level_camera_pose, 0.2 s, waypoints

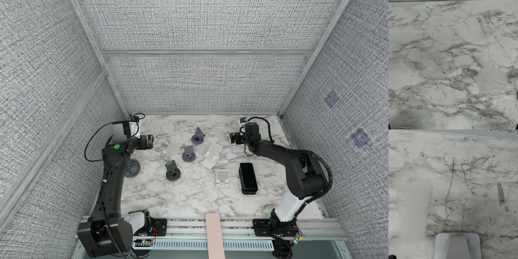R 265 770 599, -13 61 79, 99 0 17, 98. L -261 629 465, 5 68 73, 100 -1 -6, 98. Camera 876, -1 77 64, 100 1 0
R566692400487561579599500517098 L435657366505568573600499494098

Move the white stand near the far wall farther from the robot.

R566695400487562577598499517098
